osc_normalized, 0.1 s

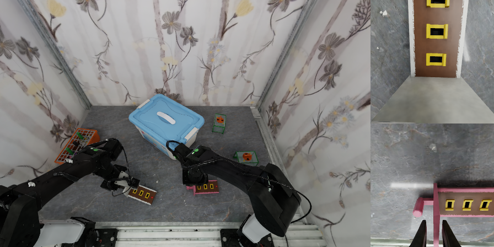R 202 -104 70, 1 1 -100, 3 -100 -1, 21. L 193 209 65, -8 -20 -98, -95 32 1, 14. Camera -57 -60 803, 63 -1 -77, 0 -100 1

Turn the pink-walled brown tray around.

[0.000, 0.000, 0.000, 0.000, 0.000, 0.000, 0.79, -0.044, -0.030, 0.011, 0.031, 0.005, 0.107, 1.00]
